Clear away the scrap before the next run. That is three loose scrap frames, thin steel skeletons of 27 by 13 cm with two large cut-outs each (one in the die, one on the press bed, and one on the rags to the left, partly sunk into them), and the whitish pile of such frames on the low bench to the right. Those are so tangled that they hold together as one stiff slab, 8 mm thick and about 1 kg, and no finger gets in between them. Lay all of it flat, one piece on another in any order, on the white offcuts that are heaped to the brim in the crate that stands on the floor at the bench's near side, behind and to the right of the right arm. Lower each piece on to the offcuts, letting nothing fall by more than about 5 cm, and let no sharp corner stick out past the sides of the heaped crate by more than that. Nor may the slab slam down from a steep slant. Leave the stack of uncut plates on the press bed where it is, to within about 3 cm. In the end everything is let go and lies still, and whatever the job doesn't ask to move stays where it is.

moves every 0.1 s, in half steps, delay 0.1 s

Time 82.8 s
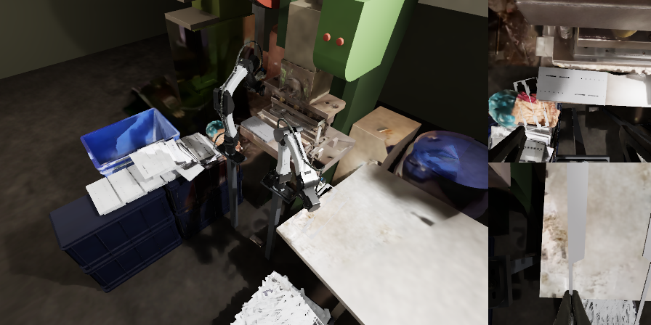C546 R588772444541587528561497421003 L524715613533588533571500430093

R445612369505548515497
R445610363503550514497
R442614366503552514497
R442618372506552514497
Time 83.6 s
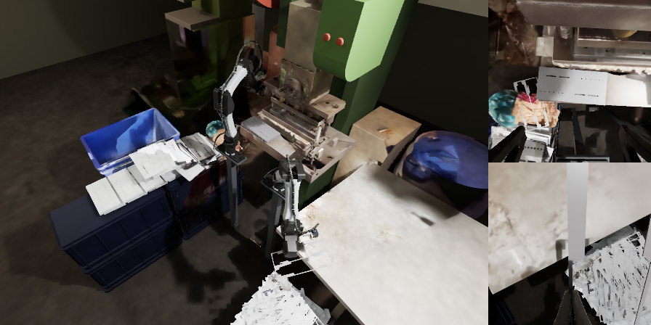C546 R572807401543590511513506401003 L524715613533588533571500430093

R457646405512552514497
R462652412513552515497
R471658423512550517497
R477664429512550519497
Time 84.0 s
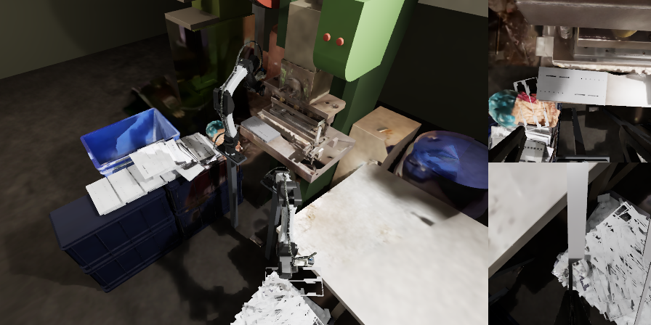C546 R567829383540591503488508401003 L524715613533588533571500430093

R487670438511548521497
R494676445511546521497
R504680457508544524497
R515682467506542525497
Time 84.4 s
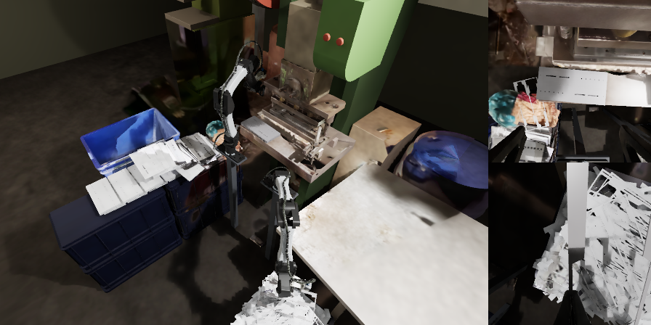C546 R565853369533594495465508407003 L524715613533588533571500430093

R517672485506538525497
R513660495506536522497
R502632510505530518497
R494610521506524517497
